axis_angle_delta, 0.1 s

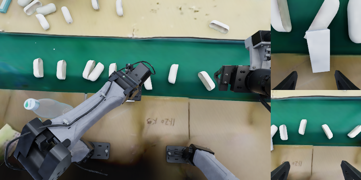R 272 -272 303, 48 1 -88, 1 -100 0, 92. L 262 58 71, 18 5 -98, -1 -100 -5, 69. Camera 103 16 702, 27 1 -96, 5 -100 0

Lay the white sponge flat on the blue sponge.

left position: 1.7 -0.5 -2.4; rotation: -0.06 -0.50 0.86 6.0; gripper: 7.0
